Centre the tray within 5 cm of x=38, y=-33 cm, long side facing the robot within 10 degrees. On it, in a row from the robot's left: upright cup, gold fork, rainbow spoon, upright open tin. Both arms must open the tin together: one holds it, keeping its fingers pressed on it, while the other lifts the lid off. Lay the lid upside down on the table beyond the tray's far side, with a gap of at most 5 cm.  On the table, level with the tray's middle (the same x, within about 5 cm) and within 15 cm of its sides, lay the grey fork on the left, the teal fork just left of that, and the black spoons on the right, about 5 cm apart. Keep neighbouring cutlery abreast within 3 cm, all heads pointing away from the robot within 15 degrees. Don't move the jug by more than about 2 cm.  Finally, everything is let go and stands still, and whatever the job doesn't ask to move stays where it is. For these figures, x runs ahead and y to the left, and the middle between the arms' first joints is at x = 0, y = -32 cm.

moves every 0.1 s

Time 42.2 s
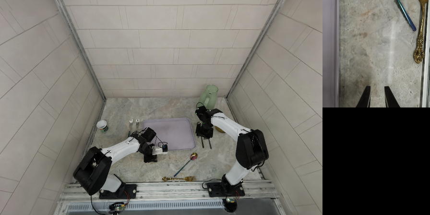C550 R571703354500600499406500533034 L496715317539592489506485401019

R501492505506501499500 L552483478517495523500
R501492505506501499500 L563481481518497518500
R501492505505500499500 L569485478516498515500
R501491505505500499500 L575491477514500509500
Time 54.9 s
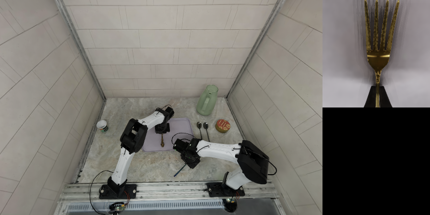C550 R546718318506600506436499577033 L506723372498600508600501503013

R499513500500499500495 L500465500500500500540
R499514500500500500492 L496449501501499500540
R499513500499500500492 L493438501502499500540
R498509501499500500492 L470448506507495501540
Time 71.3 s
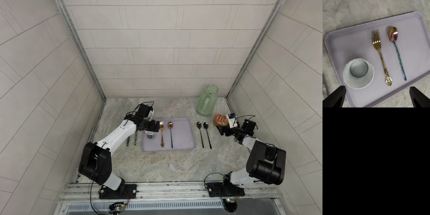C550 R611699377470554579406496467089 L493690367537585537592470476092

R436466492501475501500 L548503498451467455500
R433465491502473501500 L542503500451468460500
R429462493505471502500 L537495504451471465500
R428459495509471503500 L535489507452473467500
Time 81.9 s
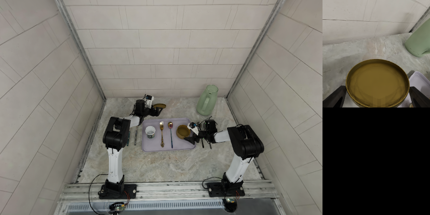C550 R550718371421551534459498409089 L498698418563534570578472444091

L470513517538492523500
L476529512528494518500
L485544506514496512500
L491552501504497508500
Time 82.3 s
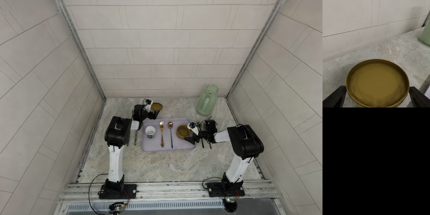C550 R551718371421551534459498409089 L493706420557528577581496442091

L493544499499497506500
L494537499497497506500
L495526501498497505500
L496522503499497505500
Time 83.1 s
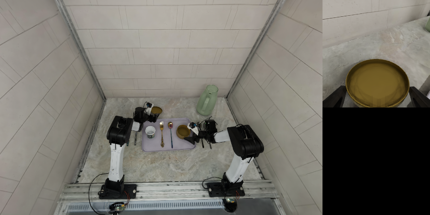C550 R551718372421551534459498409089 L492714419556533576581497442091

L496513504502497503500
L496513504502497503500
L496510503502498502500
L497503503502499501500
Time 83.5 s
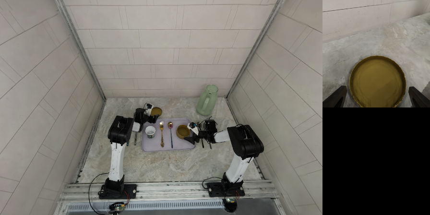C550 R551718372421551534459498409089 L491718420554535577582498443089

L499497503
L500496502
L500498501
hold
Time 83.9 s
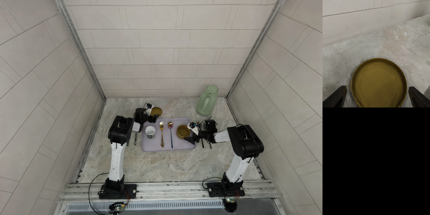C550 R551718372421551534459498409089 L491717421553534578583500444089

hold
hold
L501501499
L501502499
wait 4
R500500500500500500514 L501501499500500500514
hold
hold
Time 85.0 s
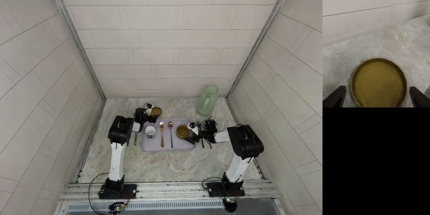C550 R551718372421551535459499409092 L491717421553534578583500444092

hold
hold
hold
R506495495499500500500 L496493494499500500500
R511489491498499500500 L493485488
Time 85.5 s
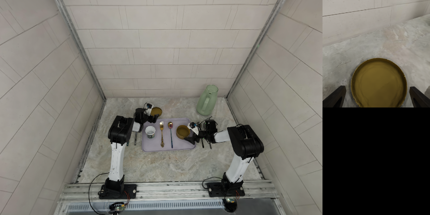C550 R551718372421551535459499409092 L491717421553534578583500444092

R517473489 L490462483
R518455488501498500500 L487436481
R520446485500501500500 L484421483
R521446482498504499500 L482426481502501501500
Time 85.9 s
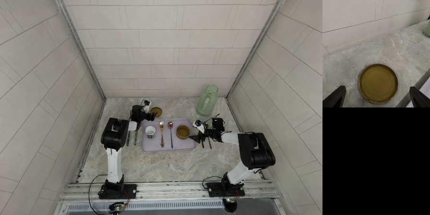C550 R560706370424552539455501411092 L487700416553532579583500444092

R523457476492516495500 L467455475489504508500
R525467471487527492500 L453481471476508515500
R527477470484535489500 L441505466466511520500
R528487470481539489500 L439518458462514522500
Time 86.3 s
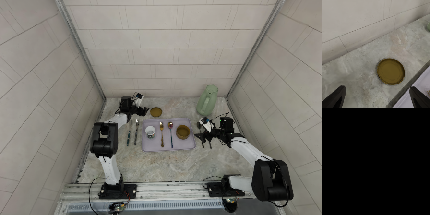C550 R567691363439558554435503424092 L470690415549549572582503442092

R526495476481536490500 L453518461468512518500
R525499480483532491500 L466513469476509513500
R520501487487522494500 L484513476483507507500
R513497494493514496500 L497514480488506503500
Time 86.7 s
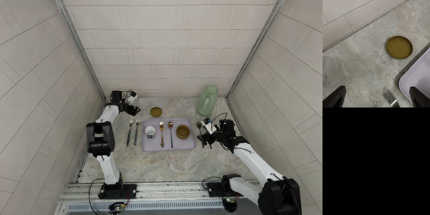C550 R572692357459571558418499443092 L457691410544568559578504438092

R508493498497508498500 L502511482491504500500
R503491500500505499500 L503505487494503499500
R500488501502503500500 L503502491496503499500
R499487502503502500500 L504501492497502499500
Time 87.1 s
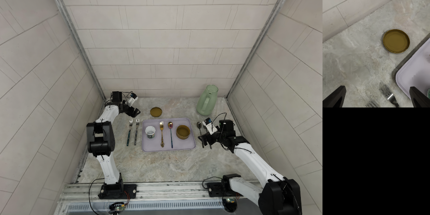C550 R574693356463573557415498447092 L457693408544571555577502436092

R499488502 L503499494498502499500
R499492502 L502498497
R500498500 L501497498
L501497500
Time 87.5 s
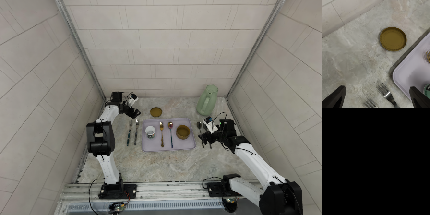C550 R574689357464572559414499448092 L458694406546572552576499435092

L500497501
L500497501
L500497501
L500497501
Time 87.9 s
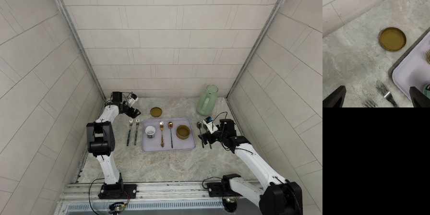C550 R574689357464572559414499448092 L458694406546572552576499435092

L500497501
L500497501
L500497501
L500498501
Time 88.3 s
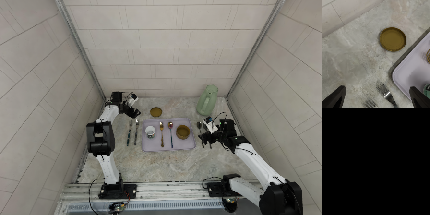C550 R574689357464572559414499448092 L458693406546572552576499435092

L500498501
L499498501
L499498501
L500498501
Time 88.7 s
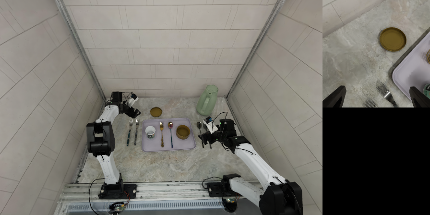C550 R574689357464572559414499448092 L458693406546572552576499435092

L500498501
L500498501
L499498501
done
